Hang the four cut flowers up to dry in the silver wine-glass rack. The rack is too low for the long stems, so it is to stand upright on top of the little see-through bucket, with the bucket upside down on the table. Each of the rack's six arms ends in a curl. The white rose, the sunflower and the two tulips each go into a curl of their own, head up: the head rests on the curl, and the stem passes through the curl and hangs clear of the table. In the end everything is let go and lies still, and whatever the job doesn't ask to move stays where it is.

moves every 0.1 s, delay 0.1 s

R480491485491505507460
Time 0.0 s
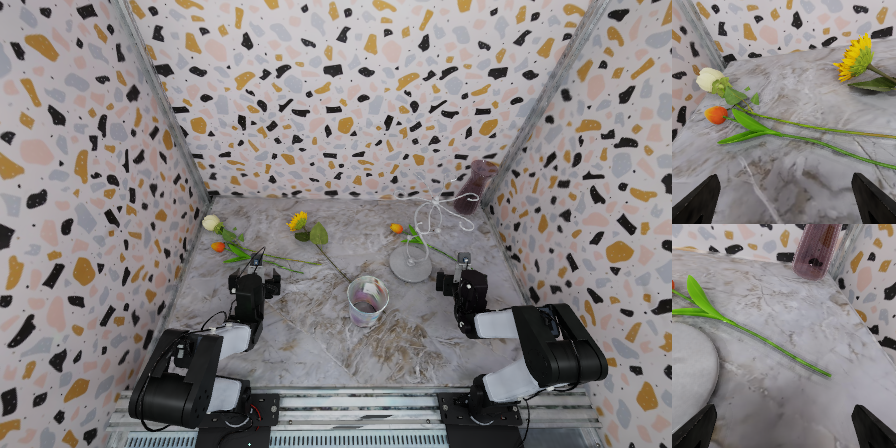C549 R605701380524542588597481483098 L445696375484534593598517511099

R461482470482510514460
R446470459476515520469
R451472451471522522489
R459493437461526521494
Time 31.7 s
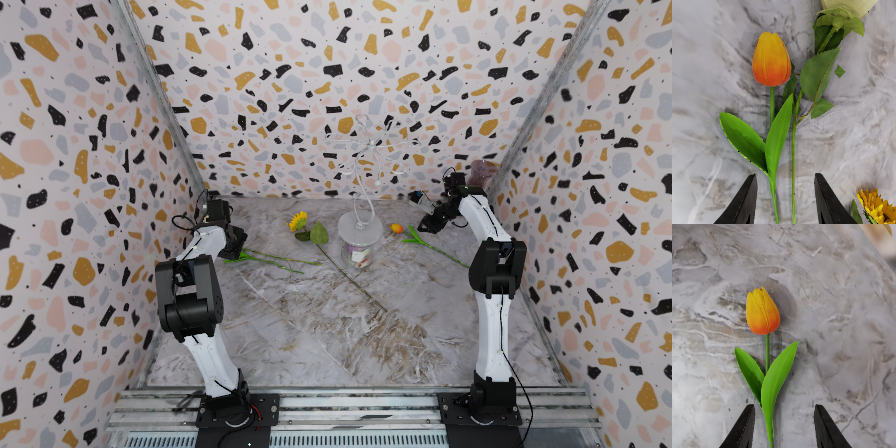C549 R583699425468590530560494580043 L422702400487588546527458587042

R497506487493498501500
R497506489494498501500
R497506492495499501500
R497506494496499502500
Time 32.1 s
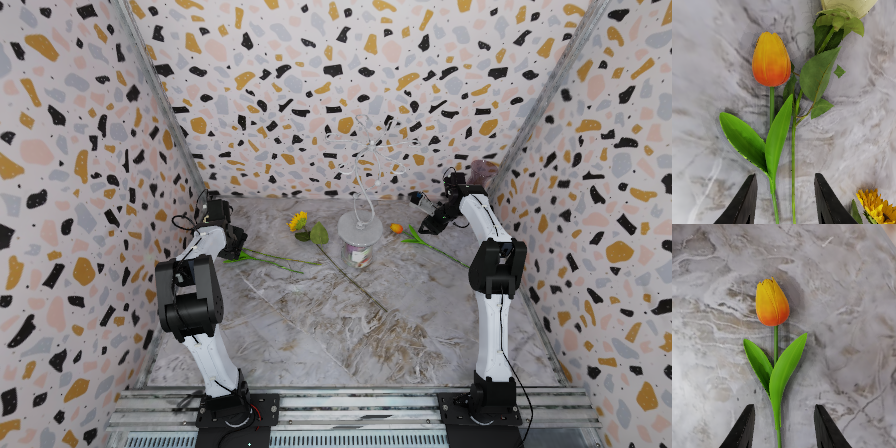C549 R584699423468591527558497581043 L422702400487588546527458587042

R497505497498499502500
R497502499
R497500500
R498499501
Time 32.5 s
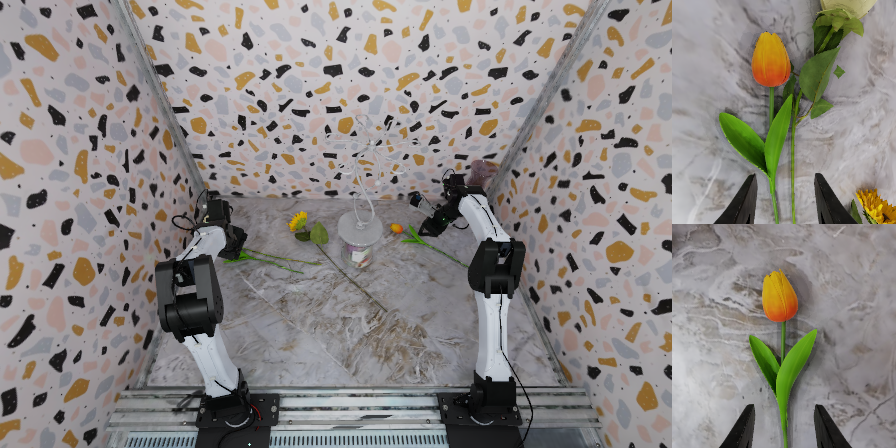C549 R583701421467592524558500582043 L422702400487588546527458587042

hold
hold
hold
hold
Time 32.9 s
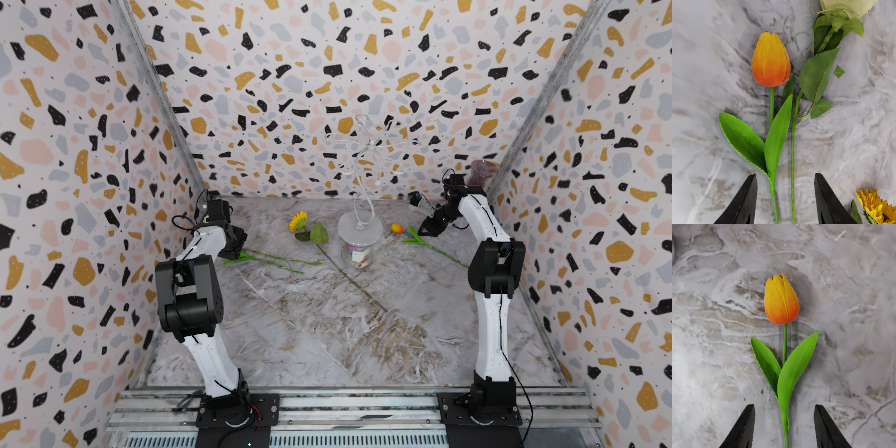C549 R583700421466591524558500582043 L422702400487588546527458587042

hold
hold
hold
hold
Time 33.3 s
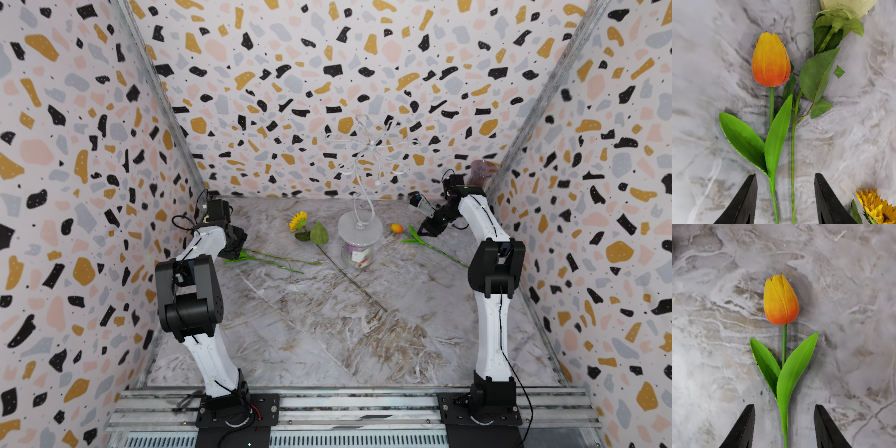C549 R583701421466591524558500582043 L422702400487588546527458587042

hold
R499514500 L501506501492500503500
R499530500 L502511503484500505500
R497536501 L502515504477501507500
R495528508503500499500 L500519500473500508500
R494517514505500499500 L495527491477499506500
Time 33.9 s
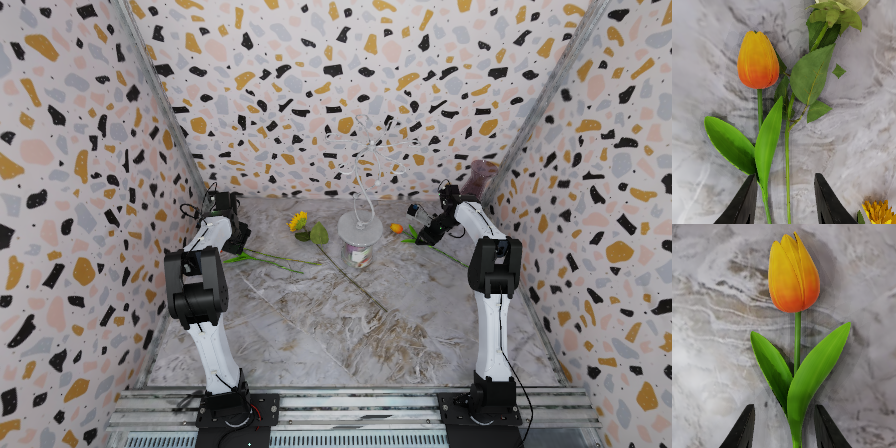C549 R583712419466592520557504582043 L424704405483591537530469590042

R495517513504500499500 L491533485483498504500
R498519507 L491533482488498502500
R501520503 L492529488492498501500
R502516501 L494523492495499500500
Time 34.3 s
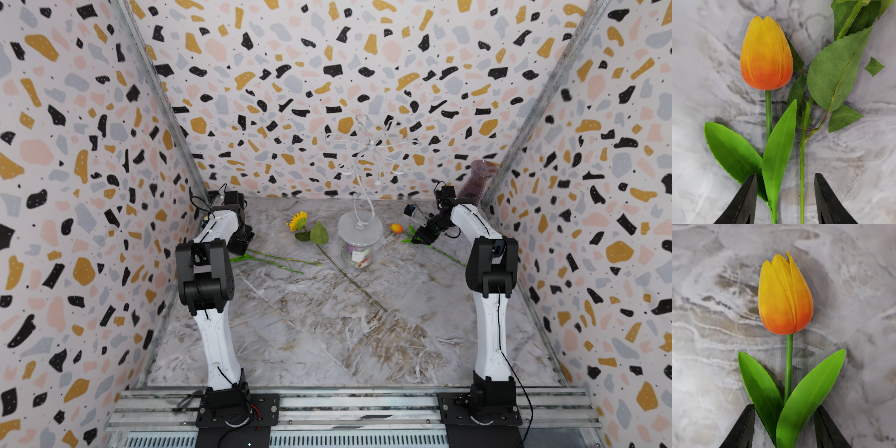C549 R580714422466591524556499583043 L423711404480595524531483594042

R502512501 L494518496497499500500
R502510500 L494513496
R502510499 L494510497
R502509499 L495509496497499500500
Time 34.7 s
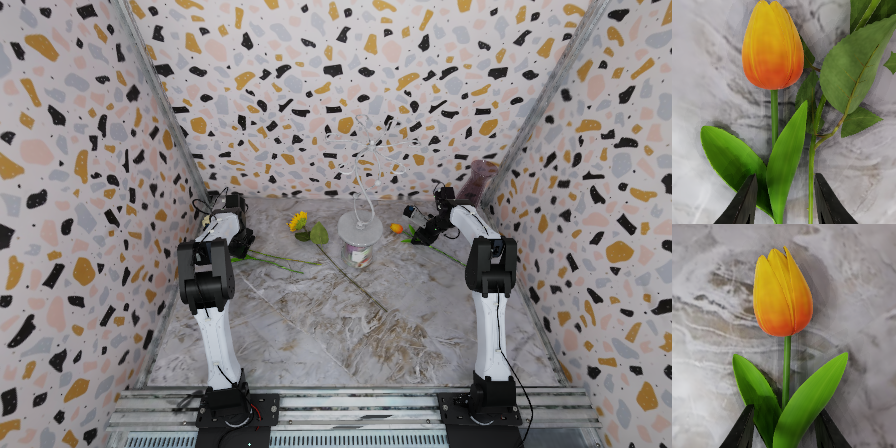C549 R580715423466591524556499583043 L423714403479595524531483594042

R502507499 L495510494496499500500
R502503499 L495510494496499500500
R502502500 L495510494496499500500
R502501500 L495508494496499500500
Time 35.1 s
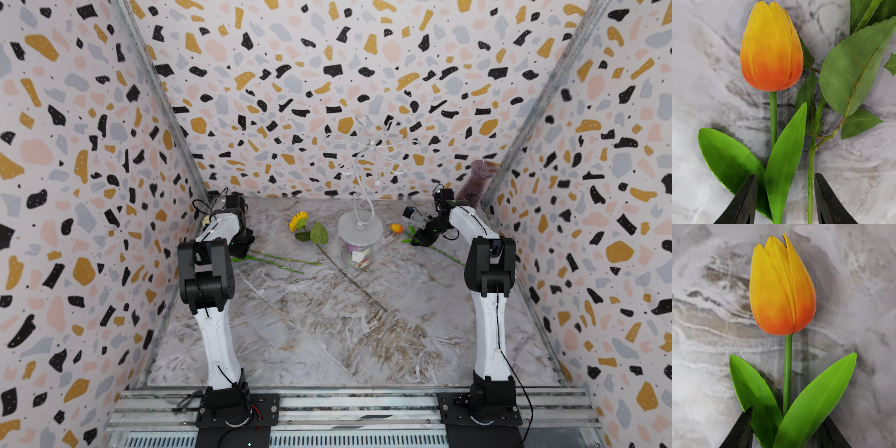C549 R581717423466591523557500582043 L423715403479595523530484594042

R502501500 L497504496
R502501500 L499500497
L499500498
hold
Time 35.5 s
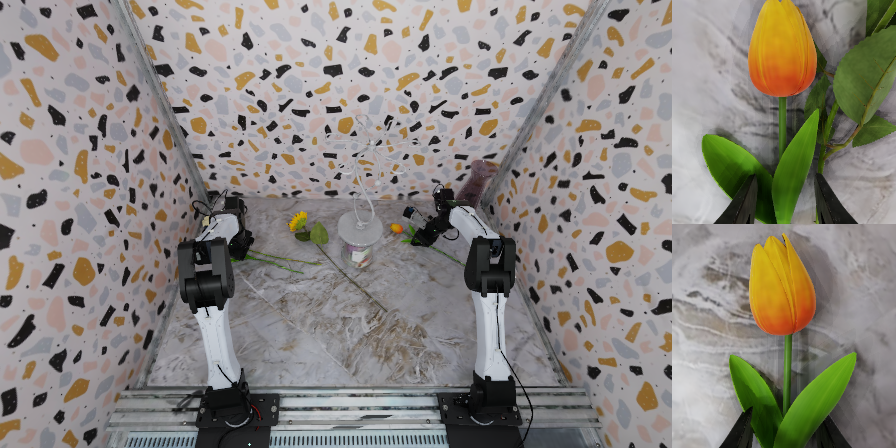C549 R581717423466591523557500582043 L422717403479595522530485594042

hold
hold
hold
hold
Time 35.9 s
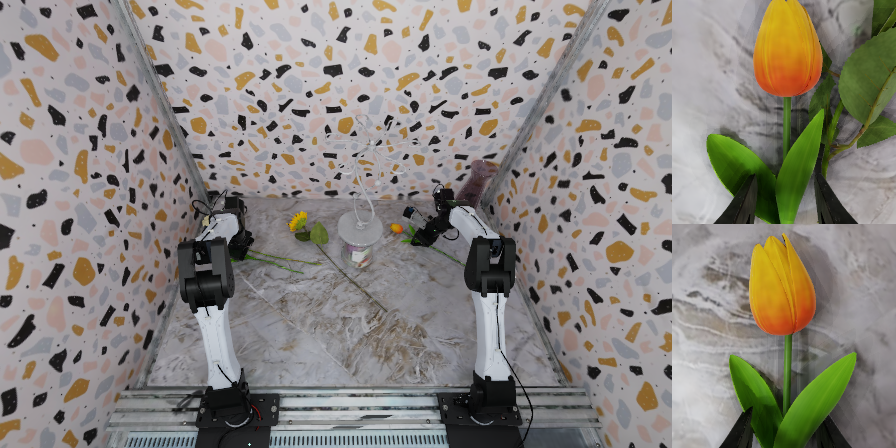C549 R581717423466591523557500582043 L422717402479596520530487595042

R502501500500501500486 L501502501501500500486
R503502501500501500486 L502505502501500500486
R503502501500501500478 L502506503501500500478
R502502501500500500485 L502506503501500500485
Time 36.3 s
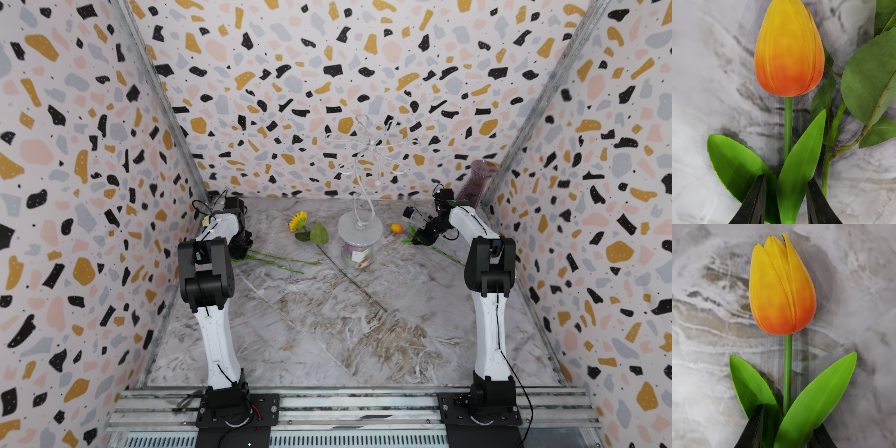C549 R581717422466591523557500582026 L422717402479596520530487595025

R501502501500500500483 L502506503501500500483
R501502501500500500491 L502506503501500500491
R501502501 L502506502
R501502501 L503506500
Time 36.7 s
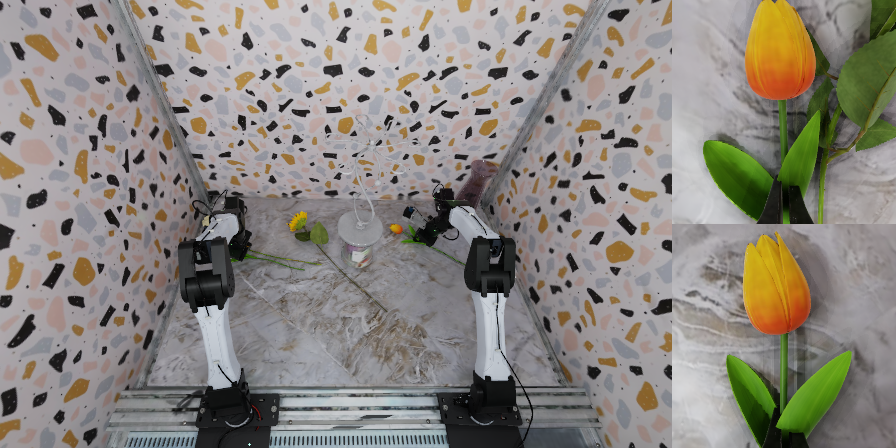C549 R581717423466591523557500582004 L421717403478595521530486595004

R500502501 L503507500
L503506500
R500498500 L502502500
R501494499 L501498500
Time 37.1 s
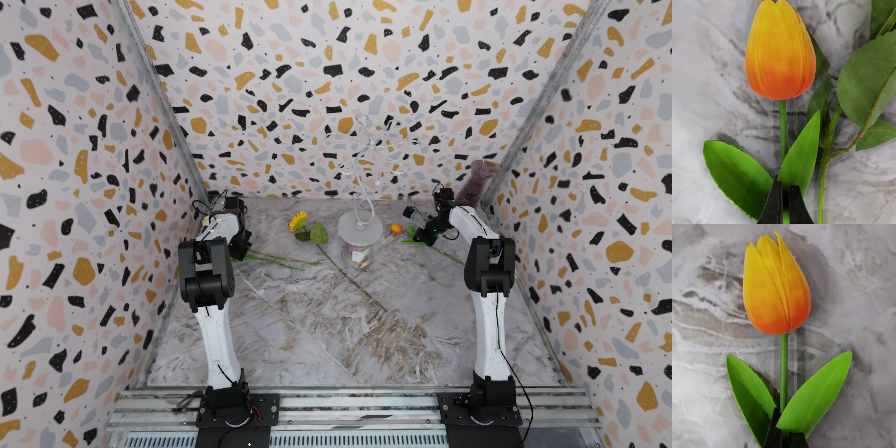C549 R581717423467591524557500582004 L421717403478595521530486595004

R500475496501500502500 L505479497502501501500
R499456493503500504500 L508461495503503502500
R490435481509499510500 L518441487509506505500
R482414471515497517500 L527420482515508509500
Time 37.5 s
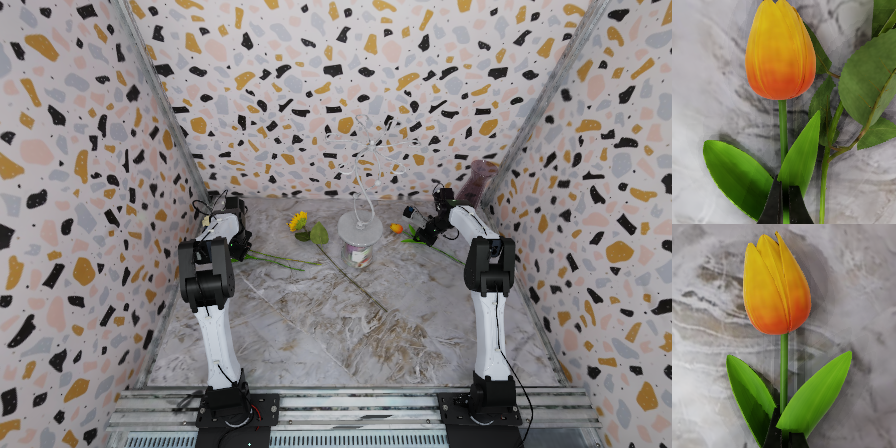C549 R581717422467592523558501582004 L422716401478596520530488595004

R473398466524496525500 L537408476524512513500
R466389475533496531500 L541406478530514516500
R466391479536497534500 L543416477532514518500
R467396481535497536500 L543422480532514519500
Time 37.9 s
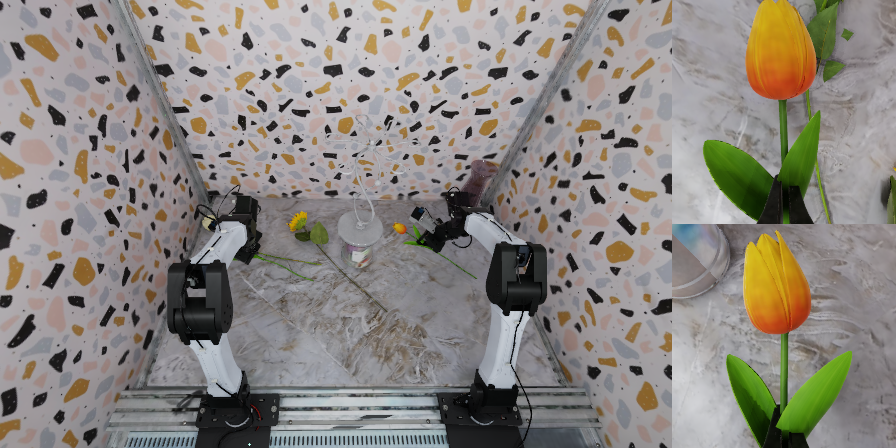C549 R577699407452582532557501582004 L435695390472588538544477587004

R471395483534498537500 L544424482532513519500
R474390482533498538500 L544423482532512519500
R477383480533497538500 L545421481533511520500
R479377477533496538500 L544422480532510520500
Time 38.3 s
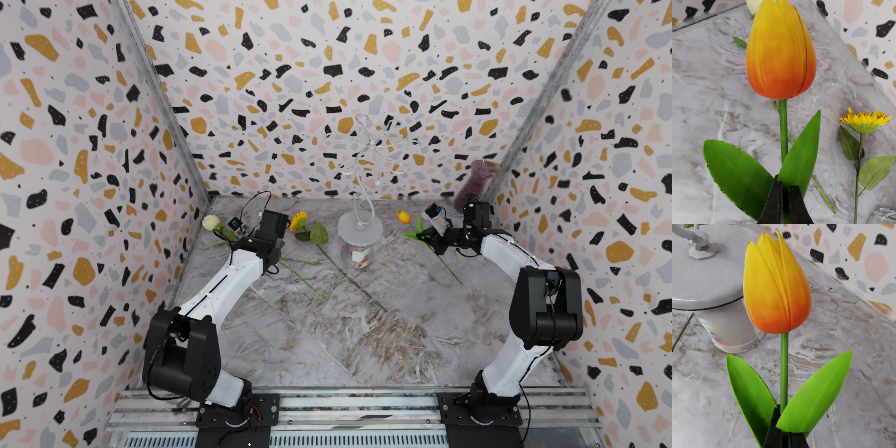C549 R571679400433554551561500579004 L453677382467569564565467569004

R482374473532493538500 L544423478532508520500
R484373468531490536500 L542424478531507519500
R487372464530486534500 L543425478530506518500
R489373459529484532500 L543424479528505517500
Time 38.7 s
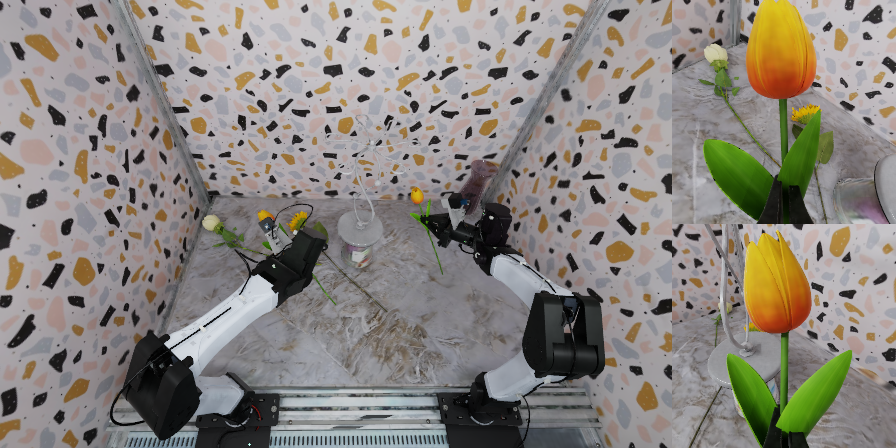C549 R567653396421515560561504579004 L472659375469542585582467547004

R491384457527482526500 L545425481527505516500
R493396454524482522500 L548423484526504515500
R495416458520484516500 L552422488524504514500
R496430464517487512500 L555421490522504512500
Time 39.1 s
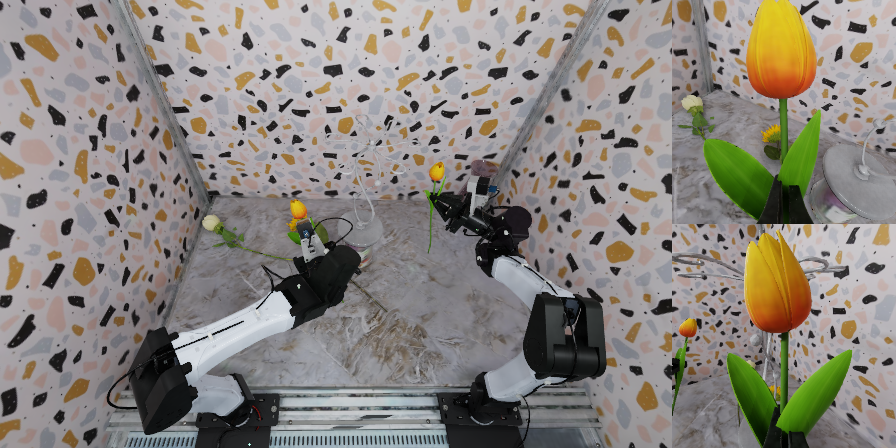C549 R565624390415478548549503587004 L494642369475513596594480527004

R497449470513491507500 L556420491520505510500
R497464474510494503500 L556420491519505509500
R497475479508496501500 L549425493517505506500
R498480482506497499500 L542432493515505505500
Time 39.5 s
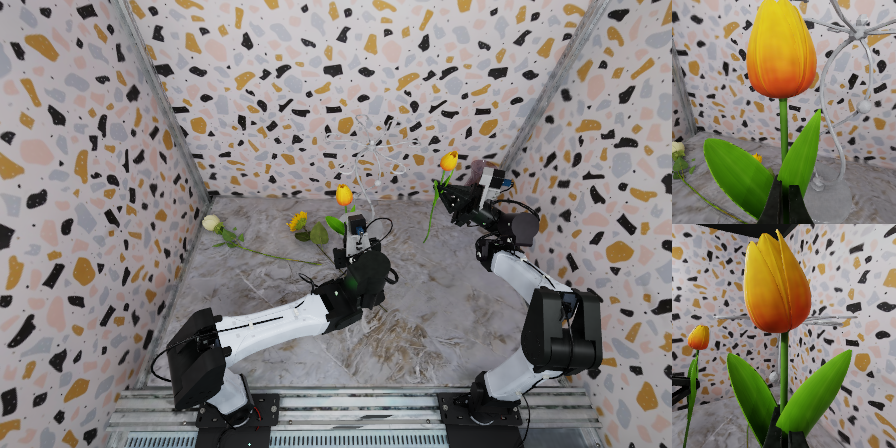C549 R565616387414470542544501590004 L517627369482495598598494518004

R498481484506497499500 L528441493512504503500
R498482485506498499500 L520448493510503501500
R498483486506498499500 L509459493508503499500
R499486488505499499500 L502468493506503497500
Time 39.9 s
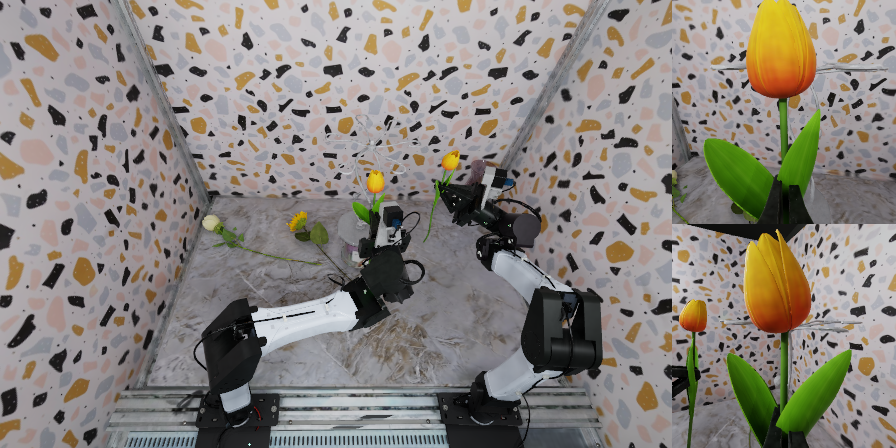C549 R565614385414469540542500591004 L526618369483487598599499517004

R499489490504500499500 L498475493505503497500
R499492493 L498476494505503496500
R500497498 L498477494505504495500
R500502502 L499478494505504495500
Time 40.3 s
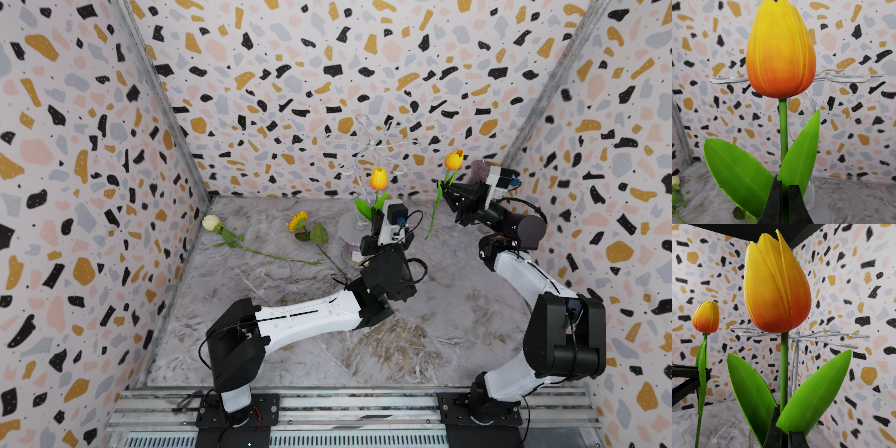C549 R564610382413468538541495591004 L526616368483486598598500518004

R500504504 L499480494504504495500
R500504504 L498482495504503496500
R500504504 L497485497503503497500
R500503503 L496489498502502498500
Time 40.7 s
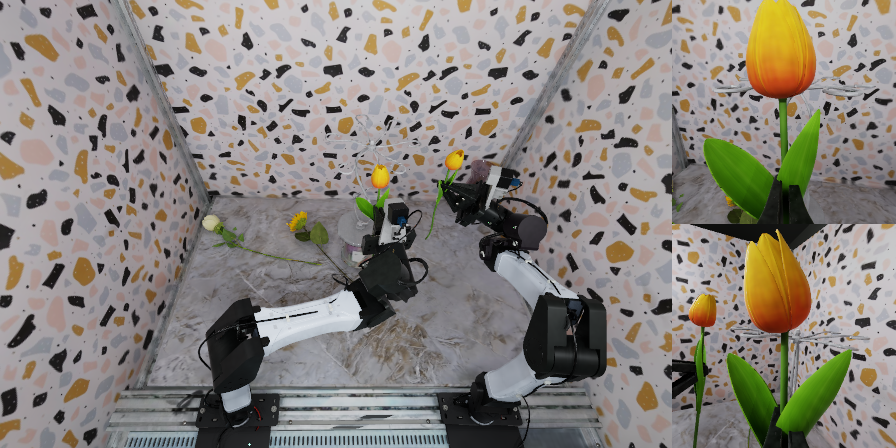C549 R564610382413468538542495591004 L527614367484485598599497515004

R500503503 L497493499
R500503502 L499498500
R500502502 L501503501
R500502502 L502504501
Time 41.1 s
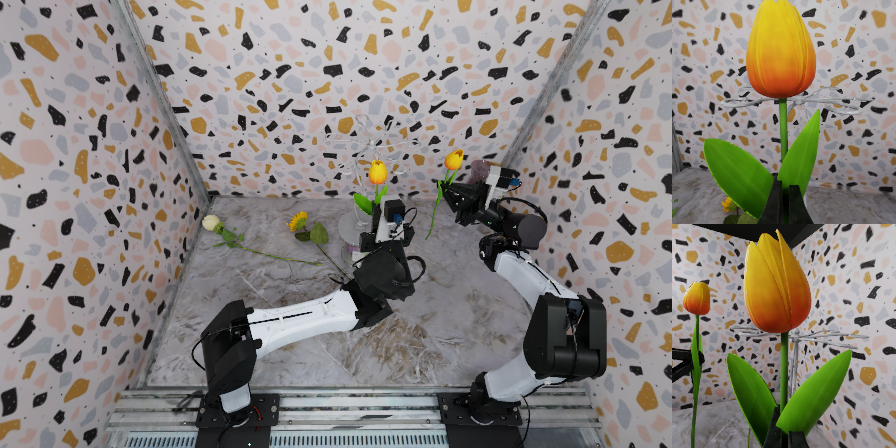C549 R564610382413468538542495591004 L525610367486483597599495514004

R500502502 L501504501
R500502501 L501504501
R500502501 L501504501
R500502501 L501503501
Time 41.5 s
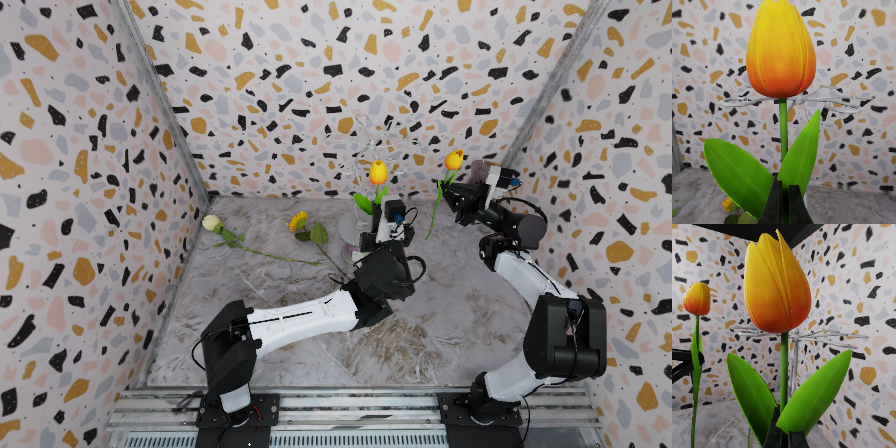C549 R564610382413468538542495591004 L526610367486483598599495514004

R501502501 L501503501
R501501501 L501503501
L501502501
L500502501
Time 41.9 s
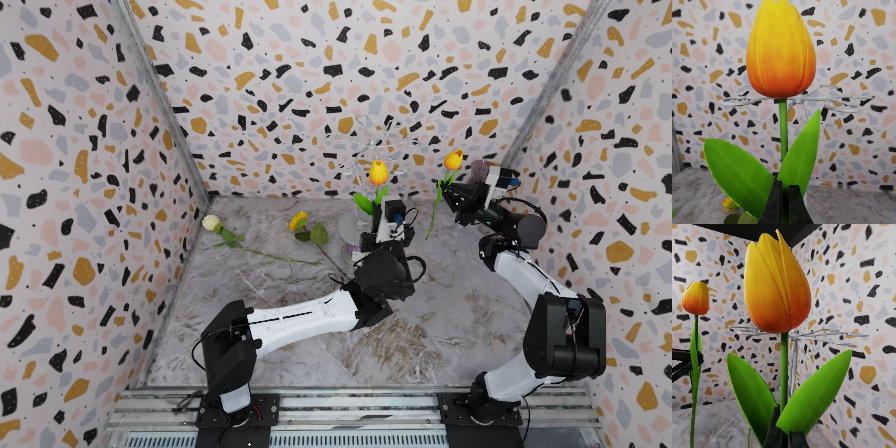C549 R564611383413469539542496591004 L526611367486483598599495514004

L501502501
R492501510500498500500 L505502513499498501500
R485502520500497500500 L510502526499496502500
R480501529500497501500 L513502536498495503500
R478499530500497501500 L513506540498495504500
R480497530 L508506538498497504500
